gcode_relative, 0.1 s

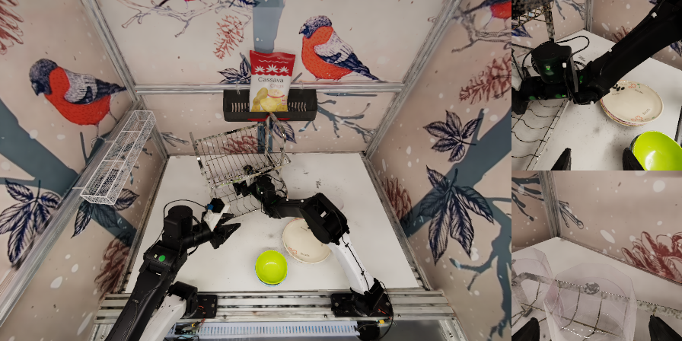R 500 135 117, 75 65 -11, 65 -76 -1, 84. L 202 136 265, 51 -79 -35, -82 -57 10, 38. Camera -111 62 898, 64 0 -77, -1 -100 -1

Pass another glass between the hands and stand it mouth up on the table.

T1 G91 G1 X3.2 Y2.7 Z0.0 A-0.2 B0.2 C0.0 S80.2
T2 G91 G1 X0.0 Y0.0 Z0.0 A0.0 B0.0 C0.0 S37.9
